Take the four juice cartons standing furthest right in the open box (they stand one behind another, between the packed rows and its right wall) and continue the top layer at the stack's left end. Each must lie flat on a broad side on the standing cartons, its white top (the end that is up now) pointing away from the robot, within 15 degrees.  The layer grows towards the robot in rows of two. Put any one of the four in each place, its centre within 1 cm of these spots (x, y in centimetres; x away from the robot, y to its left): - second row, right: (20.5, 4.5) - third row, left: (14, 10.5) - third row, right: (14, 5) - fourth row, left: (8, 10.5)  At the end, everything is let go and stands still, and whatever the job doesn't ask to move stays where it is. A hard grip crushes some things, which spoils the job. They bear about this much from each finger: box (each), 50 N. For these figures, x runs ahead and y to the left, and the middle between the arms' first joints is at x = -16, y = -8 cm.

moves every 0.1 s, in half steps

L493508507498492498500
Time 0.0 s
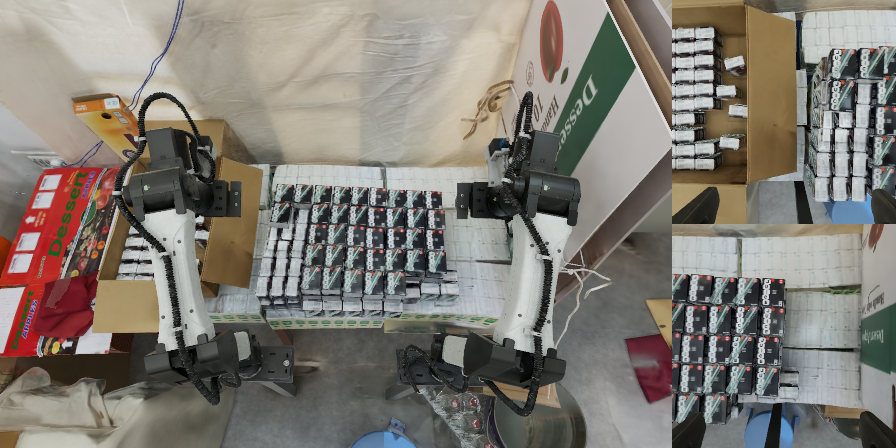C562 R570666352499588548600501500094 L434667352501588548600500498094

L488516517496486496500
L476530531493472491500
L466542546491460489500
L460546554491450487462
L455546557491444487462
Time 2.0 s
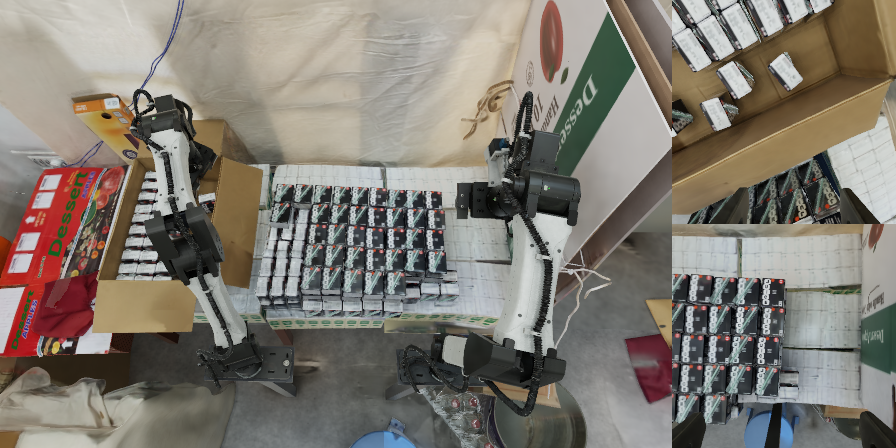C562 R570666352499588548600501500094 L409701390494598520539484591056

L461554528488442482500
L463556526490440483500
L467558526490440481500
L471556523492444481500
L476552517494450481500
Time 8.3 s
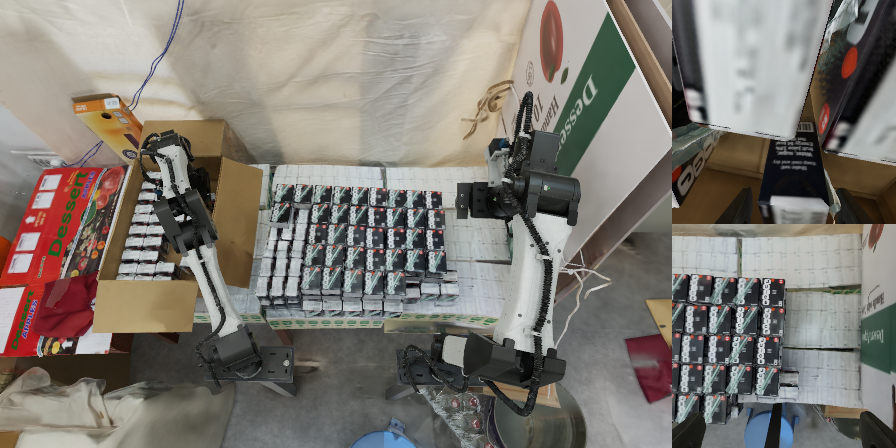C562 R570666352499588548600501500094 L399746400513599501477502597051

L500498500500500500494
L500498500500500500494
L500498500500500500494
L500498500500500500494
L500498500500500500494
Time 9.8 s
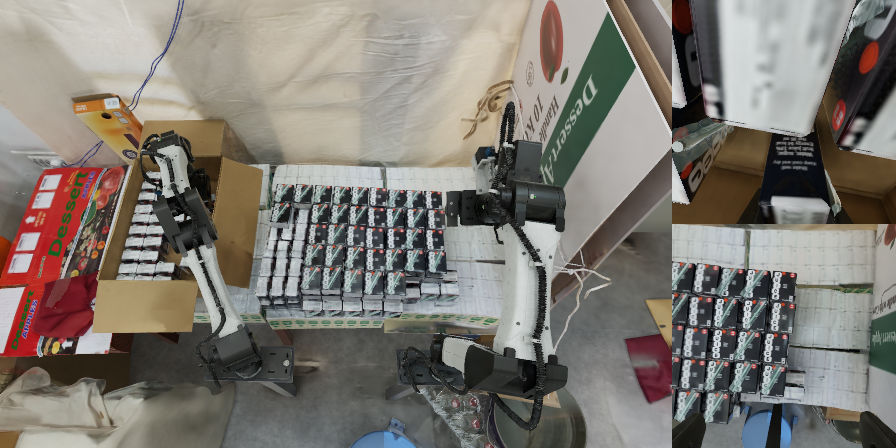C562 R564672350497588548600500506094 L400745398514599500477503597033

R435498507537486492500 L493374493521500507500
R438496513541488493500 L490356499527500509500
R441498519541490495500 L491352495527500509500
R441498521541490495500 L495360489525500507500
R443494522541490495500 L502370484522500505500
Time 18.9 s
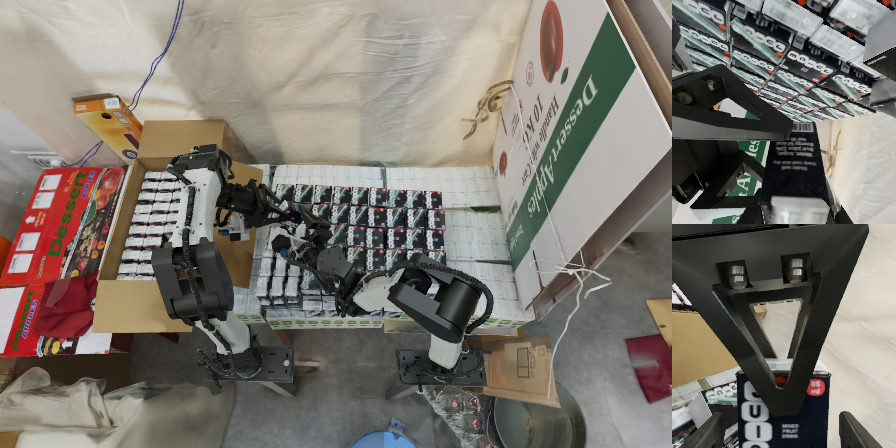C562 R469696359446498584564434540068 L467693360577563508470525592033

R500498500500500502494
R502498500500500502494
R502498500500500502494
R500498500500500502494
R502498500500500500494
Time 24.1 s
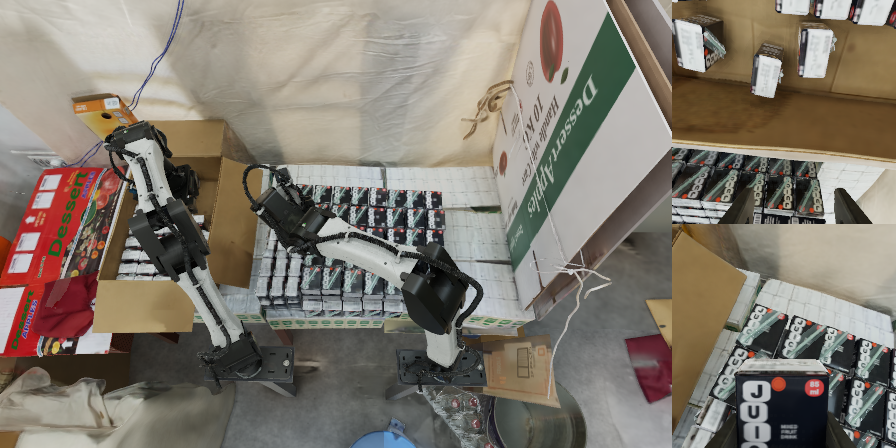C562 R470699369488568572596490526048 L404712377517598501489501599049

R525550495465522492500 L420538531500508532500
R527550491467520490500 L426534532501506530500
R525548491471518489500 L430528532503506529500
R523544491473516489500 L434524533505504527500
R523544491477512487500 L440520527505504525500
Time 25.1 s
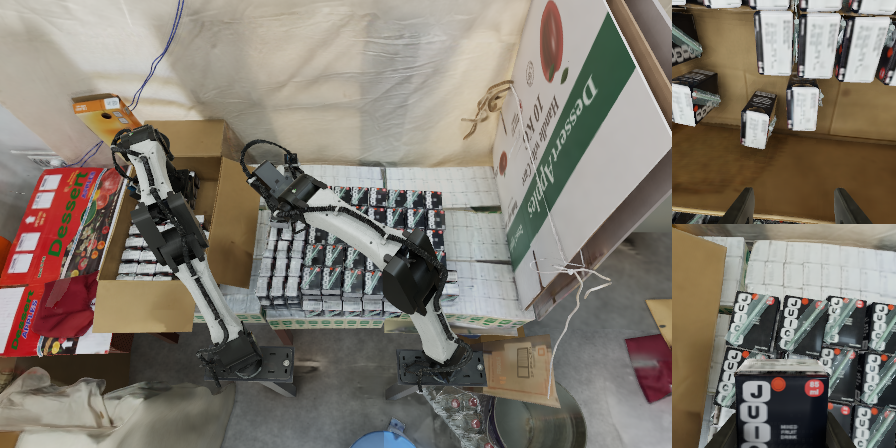C562 R471702372493585553600503509048 L396722380507600495495505600049

R532556484455522489500 L462496518508498515500
R526550483461520487500 L462496518508498515500
R531548479470514484500 L466496516507498513500
R533546474476508481500 L476498513505500509500
R527542475482504482500 L487500509
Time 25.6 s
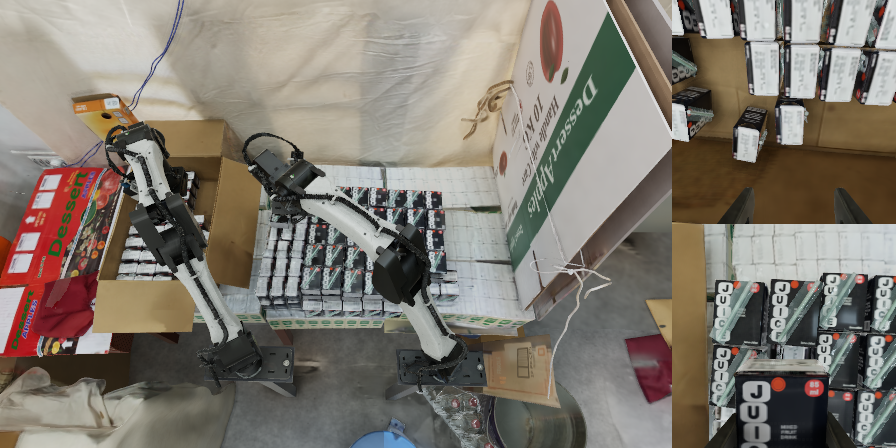C562 R471704372495591541600506500048 L391721382501600499494501600049

R522538482488504484500
R522536486490502483500
R519532488492502485500
R515524492493502487500
R511510495499502492500
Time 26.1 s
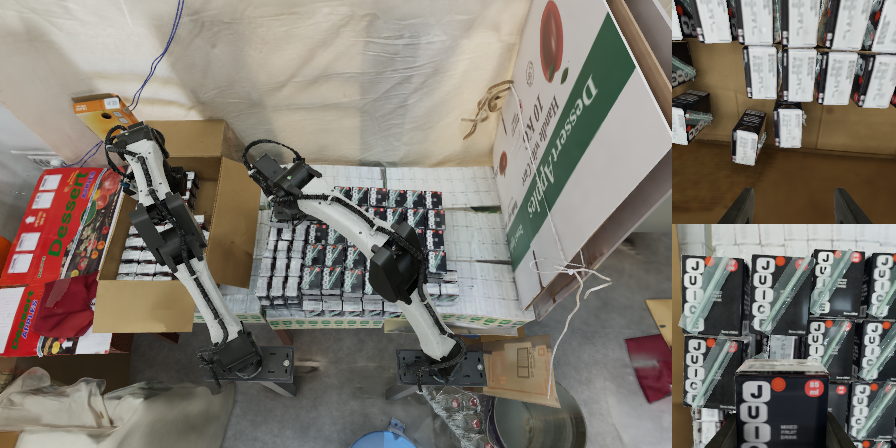C562 R473709370501594535600500499048 L391721382501600499494501600049

R506500501
R504494502
R504494504
R502494504
R502494502
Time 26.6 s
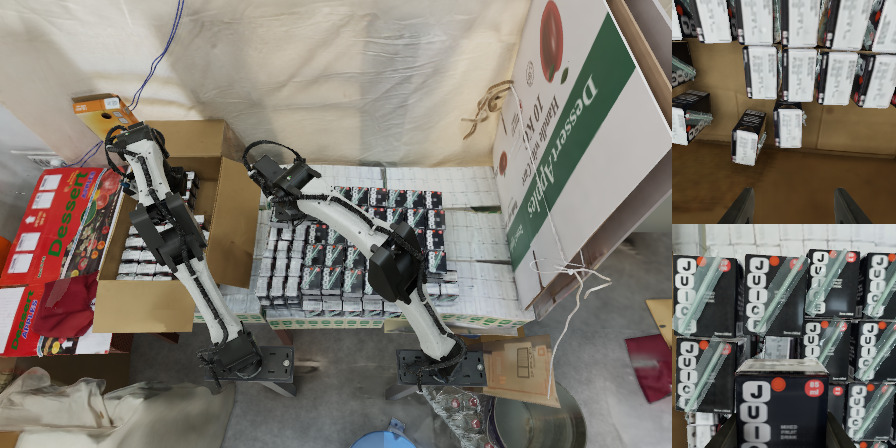C562 R474709370502593536600498498048 L391721382501600499494501600049

R500494502
R500496502
R500496500
R500496500
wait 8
R500508502498502502500 L502520496499500494500
R498520504496506502500 L504540496499500488500
R497534508494508501500 L507568495501500478500
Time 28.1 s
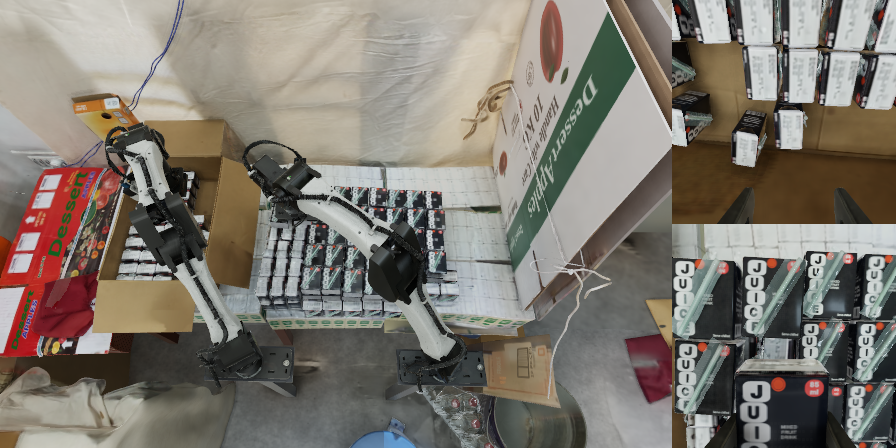C562 R474709371503593536600498497048 L391723382502600498494502600049

R495546511494508501500 L507592493501500470500
R495546511494506501500 L506574497503500476500
R495554511492504499500 L508566503504502486500
R492560513492504499500 L509554507507502495500
R489560511494502499500 L509550509506502497500
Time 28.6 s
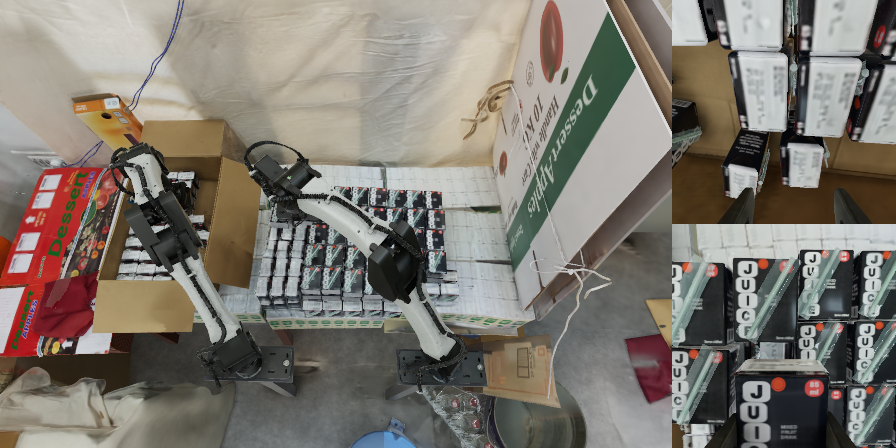C562 R475711371504593536600498494048 L391737379513599496494505600049

R487556509494502501500 L507548509506502497500
R481548510 L505540513506502499500
R473540511 L505542509
R469540510 L505542507
R467532510 L507538507
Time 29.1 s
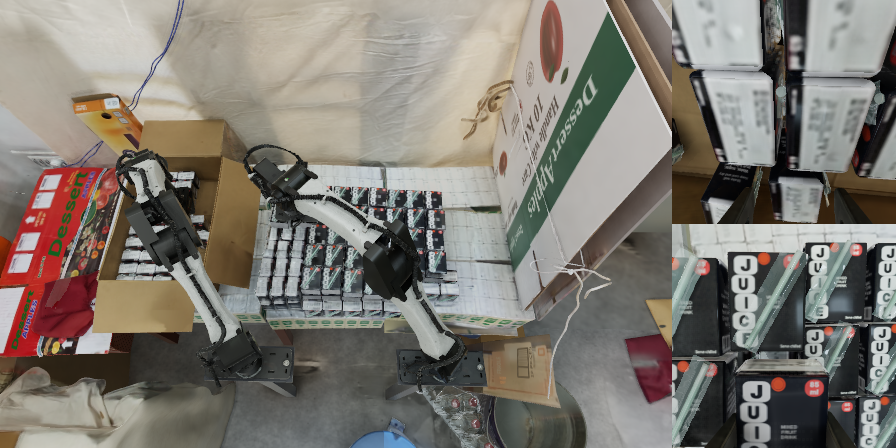C562 R474715372505594535600498493048 L390743381513599498494503600049

R473526507 L507530507
R481526506 L508522503
R486532502 L510514501
R490534503 L510512499
R496536504 L510512499
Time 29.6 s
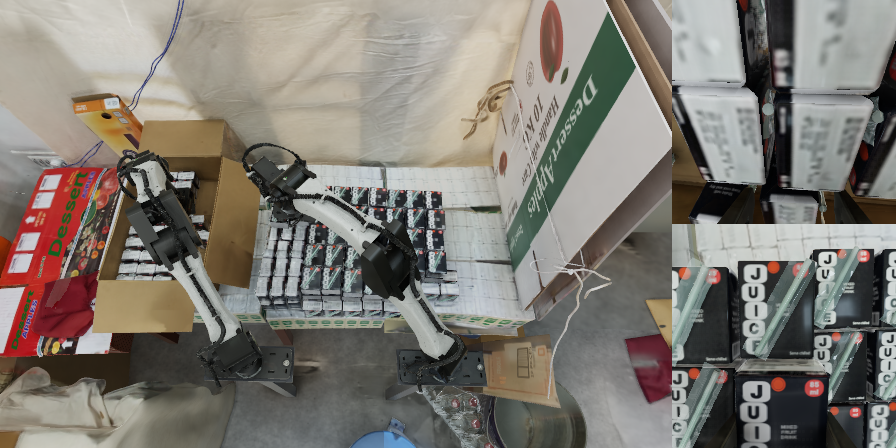C562 R473715373504593536600499492048 L390745381513599499494502600049

R498538504 L512512499
R498538502 L510510499
R492530503 L508506501
R489524507 L506502501
R487518509
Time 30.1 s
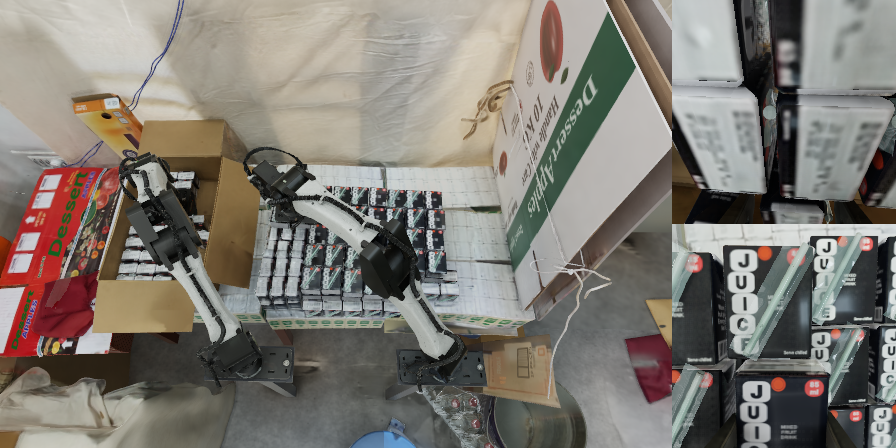C562 R474718373506594534600497492048 L391746381514599499494502600049

R489518507
R489520507
R489520507
R489520507
R491520505
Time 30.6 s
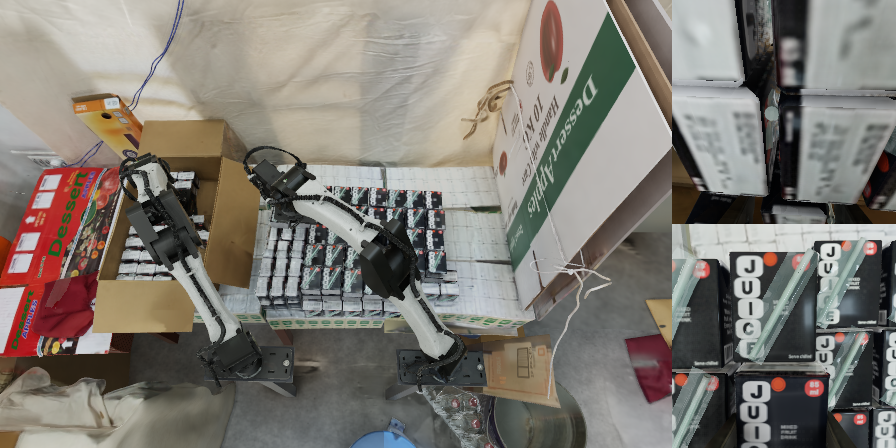C562 R473718373504594535600499492048 L391746381514599499494502600049

R494518503
R496518500
R496516498
R498510498
R500504498
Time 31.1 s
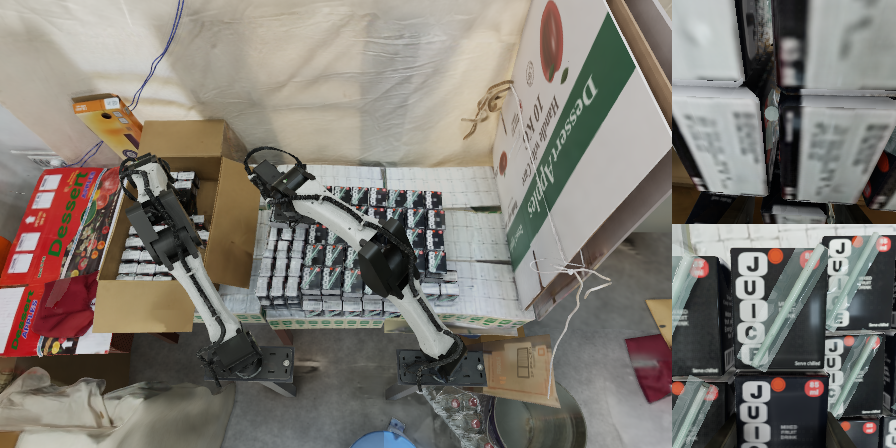C562 R472720374503594534600499492048 L391746381514599499494502600049

R500504498
hold
hold
R500502498500500498514 L500498500500500500495
R500502498500500498506 L500498500500500500495
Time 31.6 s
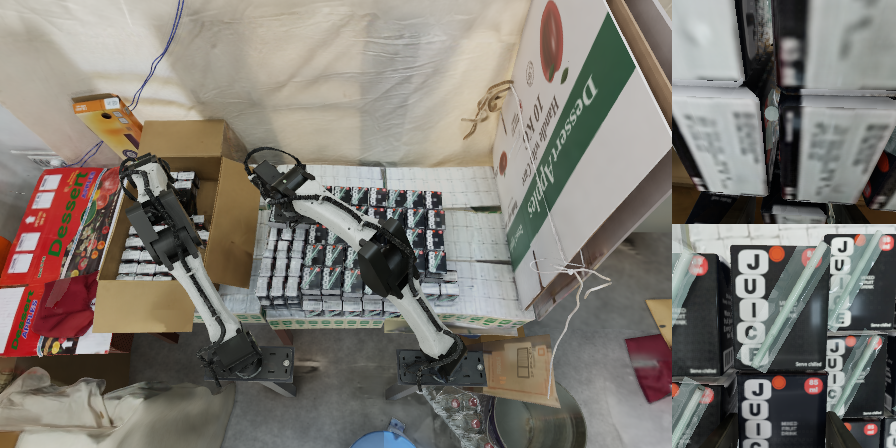C562 R472720374503594533600499493055 L391746381514599499494502600046

L500498500500500500494
L500498500500500500494
L500498500500500500494
L500498500500500500494
L500498500500500500494
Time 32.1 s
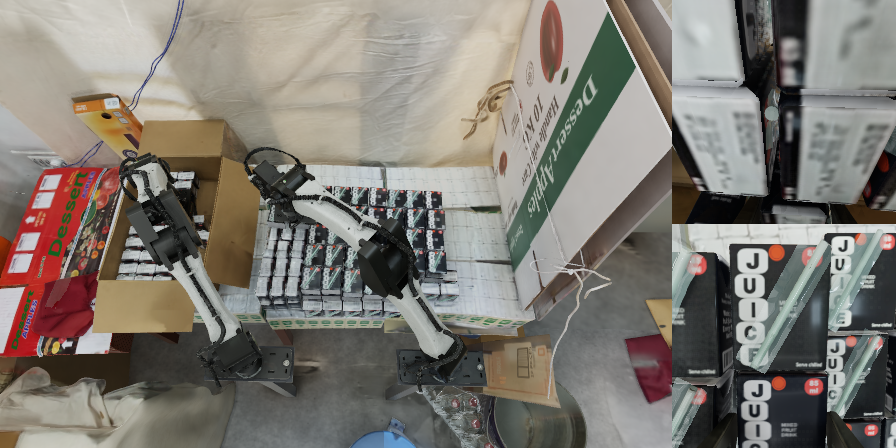C562 R472720374504594533600499493054 L391746381514599499494502600035

L500498500500500500494
L498498500500500500494
L500498500500500500495
L500498500500500500495
R502492502 L498482500502500502507
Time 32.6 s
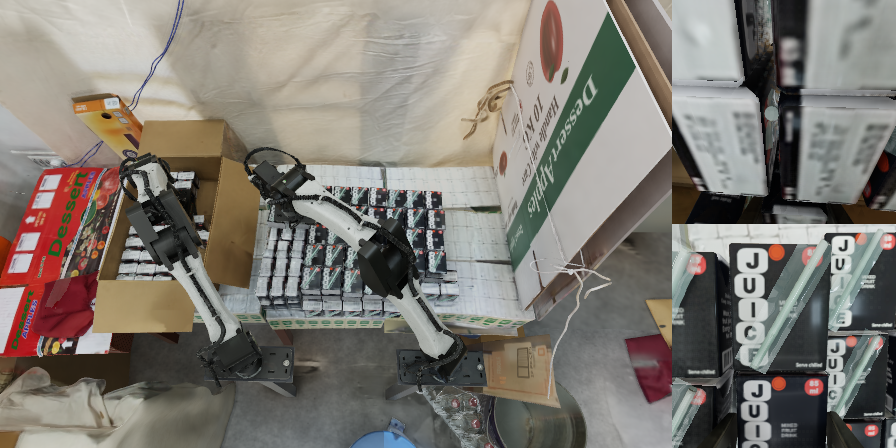C562 R472720374504594533600499493054 L391746381514599499494502600033

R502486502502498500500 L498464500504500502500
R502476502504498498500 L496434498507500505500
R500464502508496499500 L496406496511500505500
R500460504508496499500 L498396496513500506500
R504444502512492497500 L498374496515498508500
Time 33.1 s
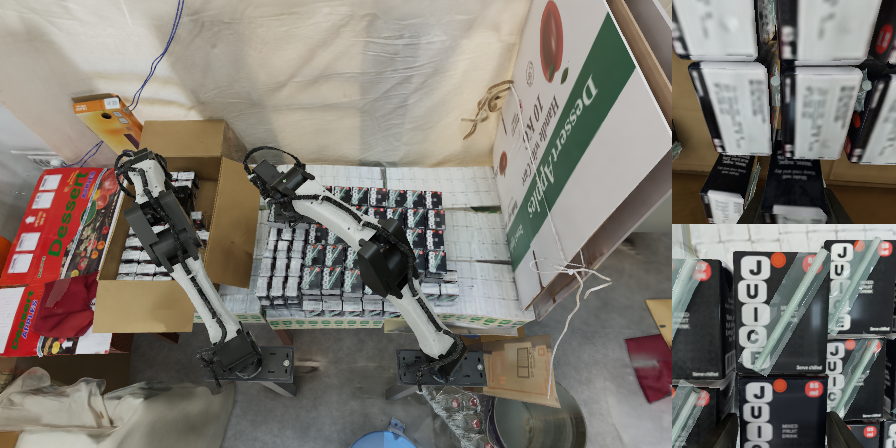C562 R472719374504594535600499493054 L391739381512599502495499600033

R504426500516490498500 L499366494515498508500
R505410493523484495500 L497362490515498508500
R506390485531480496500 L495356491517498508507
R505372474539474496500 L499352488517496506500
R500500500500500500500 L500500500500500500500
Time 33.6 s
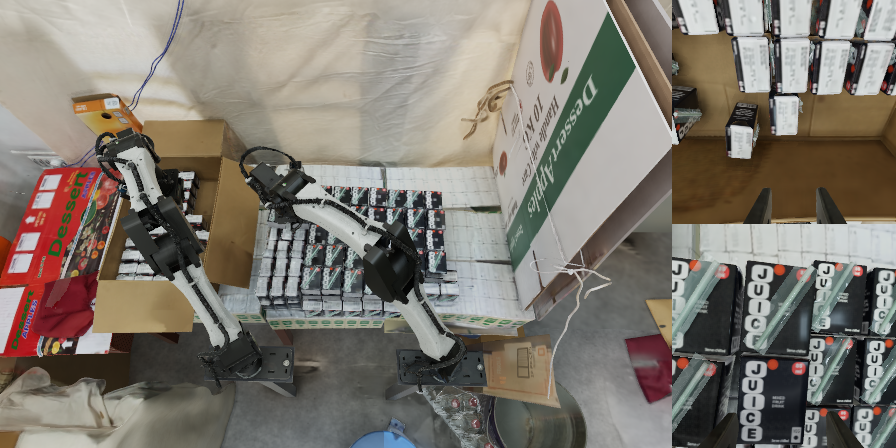C562 R473713372506590542600492502054 L391718382508599510495490599028

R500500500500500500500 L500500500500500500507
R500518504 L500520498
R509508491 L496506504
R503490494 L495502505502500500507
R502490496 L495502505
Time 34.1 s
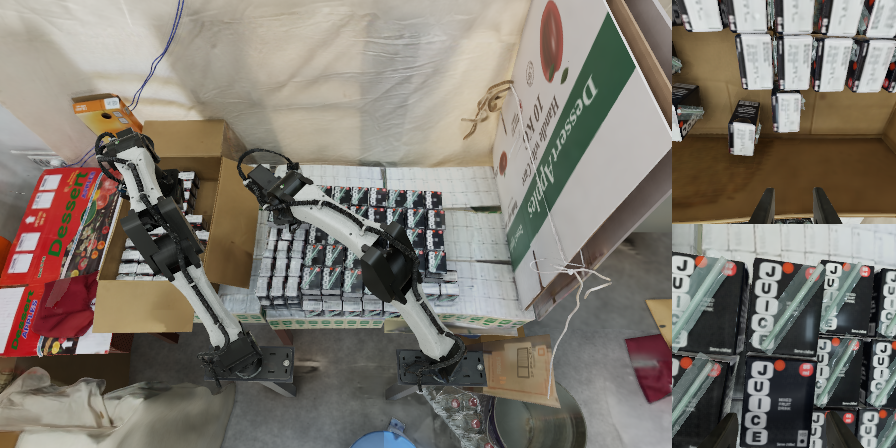C562 R473715373507590542600491503054 L391719381509599509495491599023

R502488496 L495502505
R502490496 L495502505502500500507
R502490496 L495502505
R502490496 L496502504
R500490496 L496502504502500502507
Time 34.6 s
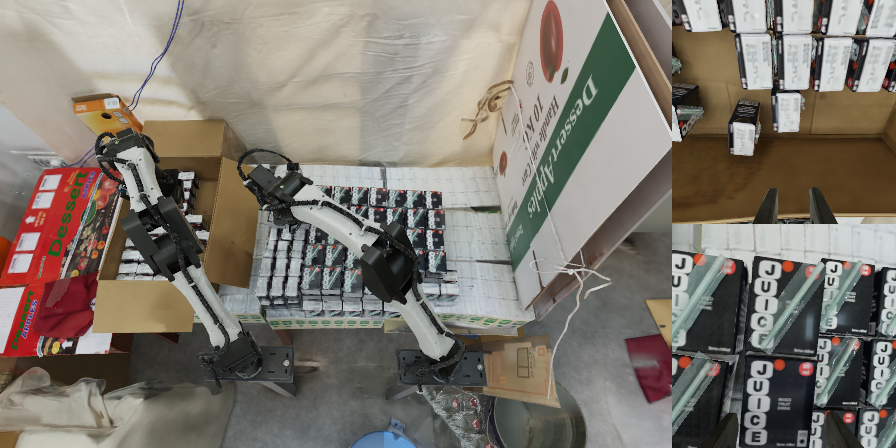C562 R473715373507591542600491503054 L391719381509599509495491599019

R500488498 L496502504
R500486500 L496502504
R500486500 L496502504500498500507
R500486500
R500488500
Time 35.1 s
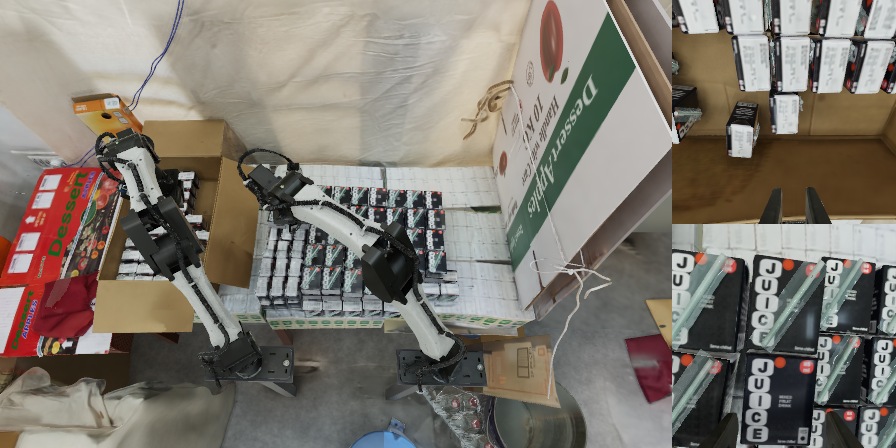C562 R473715372506591542600492502054 L391720381509599509496491599015

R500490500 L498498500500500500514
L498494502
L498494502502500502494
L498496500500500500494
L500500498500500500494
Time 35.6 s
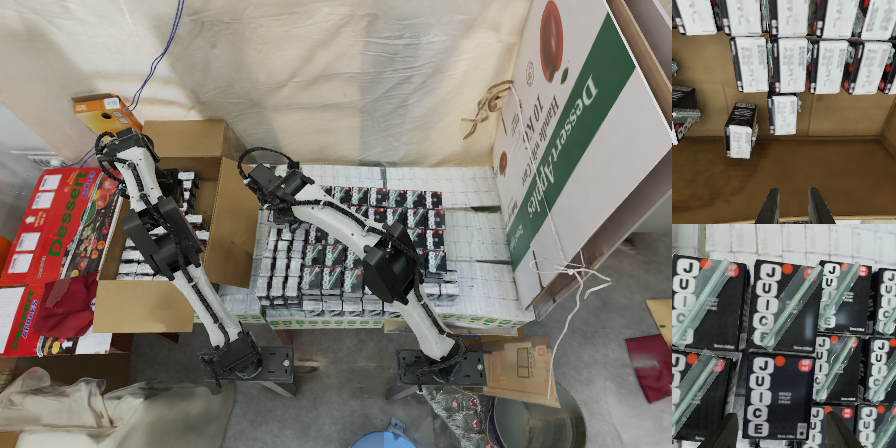C562 R473714372506591542600493502054 L391720382508599510496490599019

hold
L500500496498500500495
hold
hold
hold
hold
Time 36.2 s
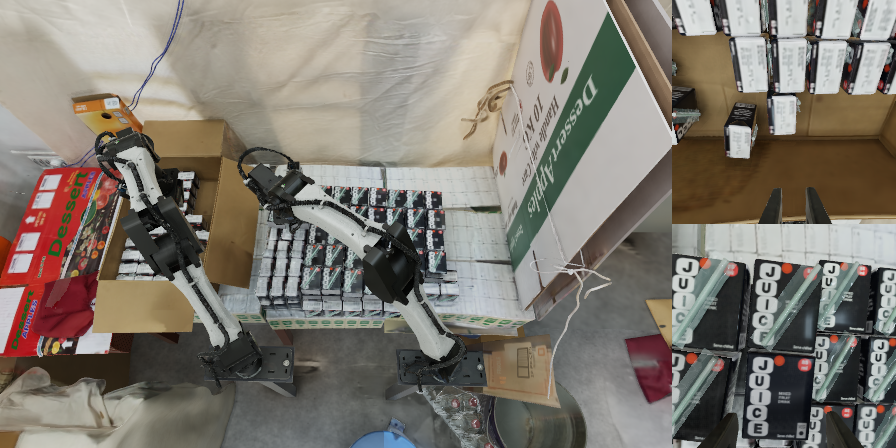C562 R473714372506591542600493502054 L391720382508599510496490599015

L498522496494500503538
L498542496489500507538
L498572496481502512520
L497596494474504517500
L497588494476504515500
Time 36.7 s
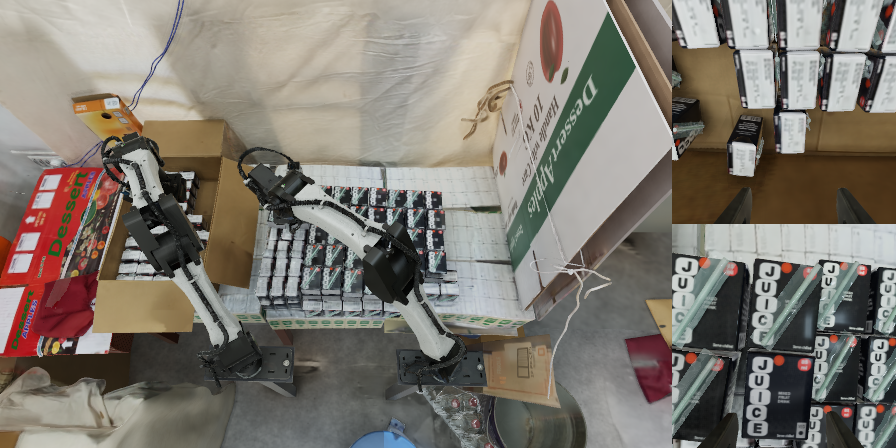C562 R473714372506591542600493502054 L390727381505600503497497600052

L500580496484502512500
L498564498493500509500
L498550498497498508500
L498548500497498508500
L498548502497498508500
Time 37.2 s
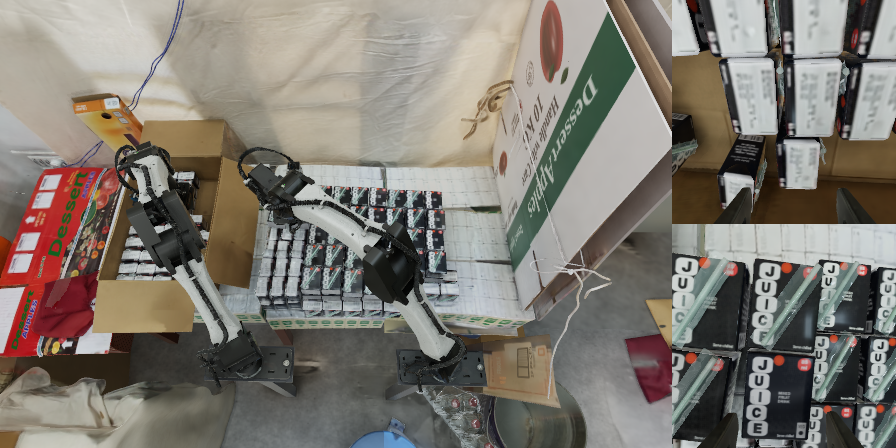C562 R473714372506591542600493502054 L390736381503600499498501600052

L500542500497498506500
L500542498497498506500
L502540498495500505500
L502540498496500504500
L502534498496500504500
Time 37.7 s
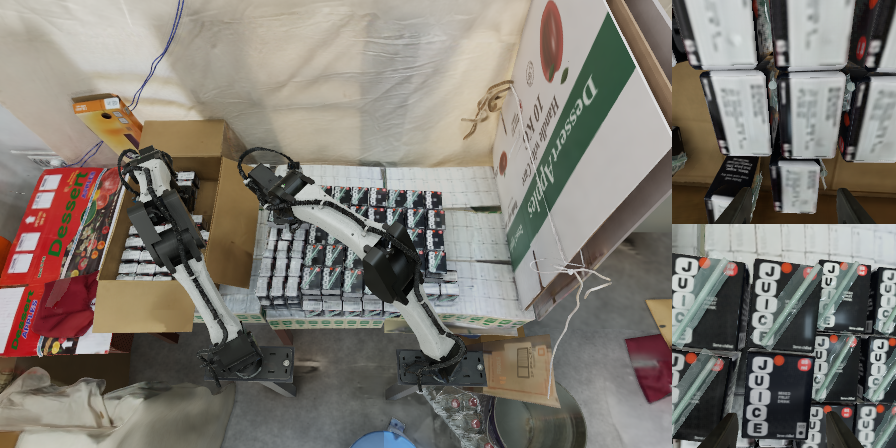C562 R473714372506591542600493502054 L390741381502600500498500600052

L502534496496498504500
L504534496496500504500
L502538498496500504500
L502534496494500503500
L505530495494500503500
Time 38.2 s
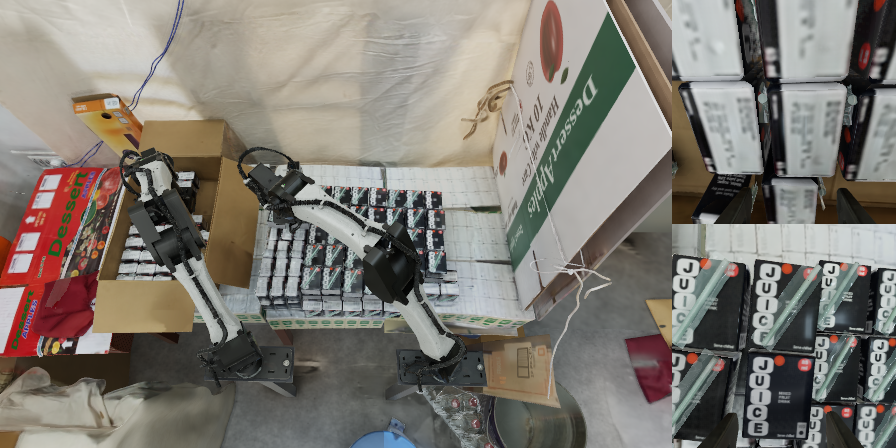C562 R473714372506591542600493502054 L389744382502600500498500600052

L505522495494500503500
L505518495
L505518495
L505518495
L505516495
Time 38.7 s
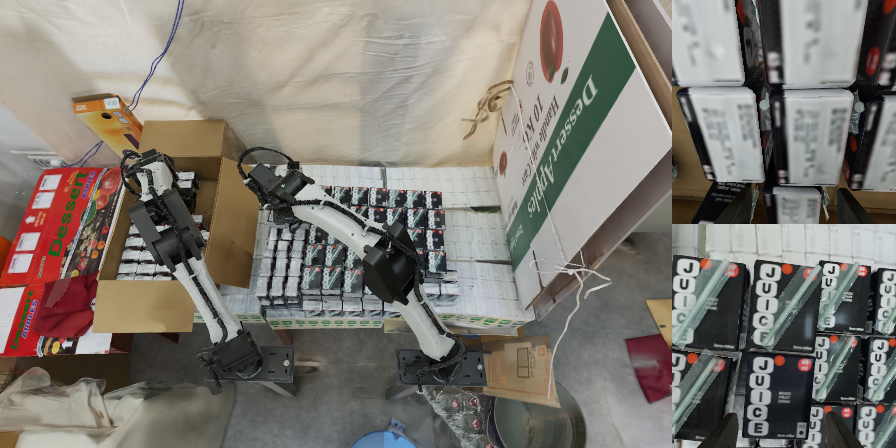C562 R473714372506591542600493502054 L389745381501600499498501600052

L505514495
L504508498
L500502498
hold
hold
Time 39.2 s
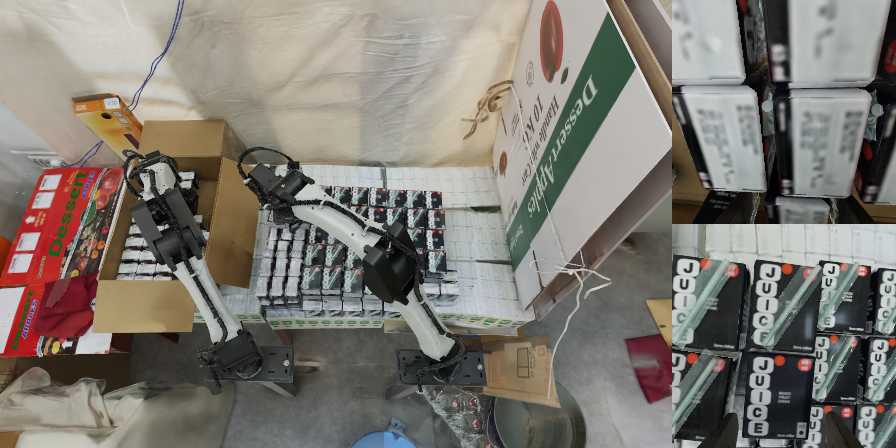C562 R473714372506591542600493502054 L390746381500600497498503600052

L500498500502500500495
L500498500502500500495
L500496500502500500492
L498492504502500500492
L498492504502500500492
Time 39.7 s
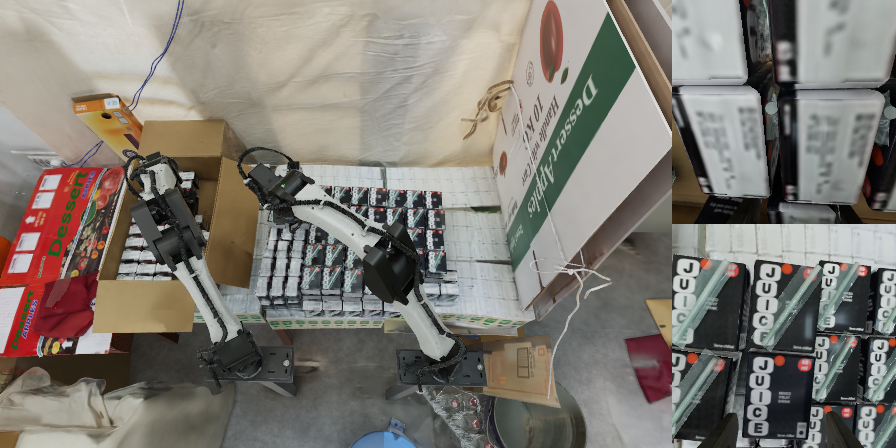C562 R473714372506591542600493502054 L390747380501600497498503600040

L500492504502500500492
L500492504502500500492
L500492502502500500492
L500492502502500500492
L500492502502500500495
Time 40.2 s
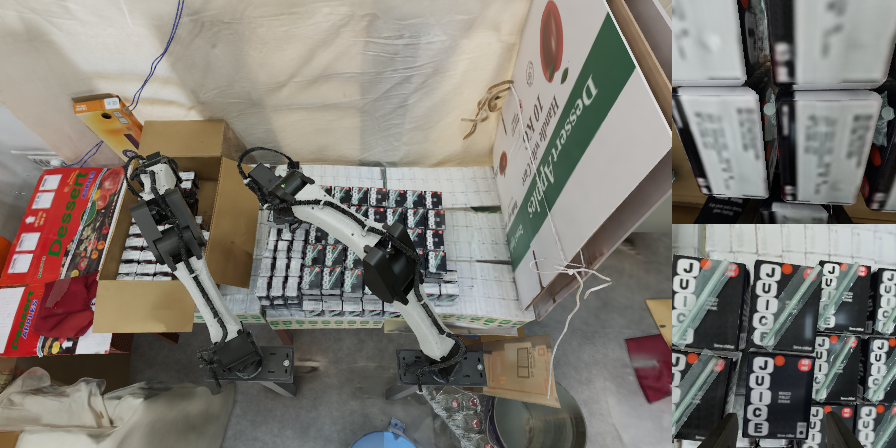C562 R473714372506591542600493502054 L390747381501600497498503600033

L500492502502500500495
R502496500 L500476500502500500506
R500490500502498500500 L500458500504500500500
R500480502504498498500 L498428498508500503500
R500472502506496499500 L498398498510500503500
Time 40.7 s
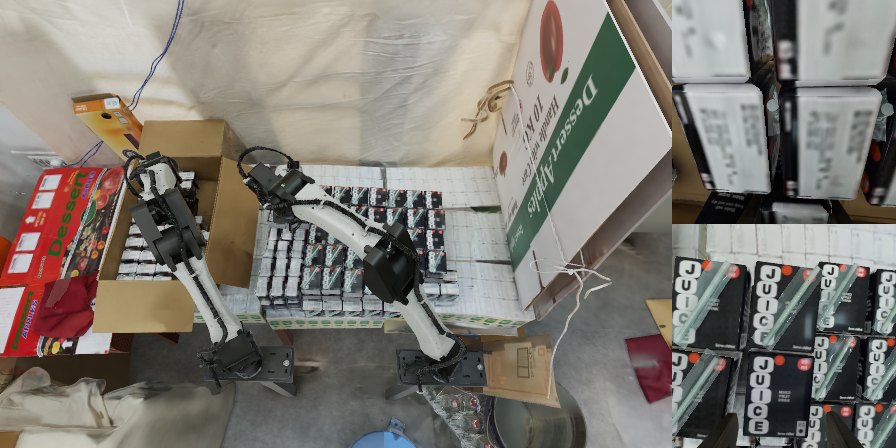C562 R472712372505590542600493502054 L390745380500600497498503600033

R502470502506496499500 L498392500512500503500
R506460501511492495500 L498376500512500503500
R508444499515488494500 L498370496512500503500
R509422495523484493500 L499364490512498501500
R507400489531478494500 L500356484512498501500
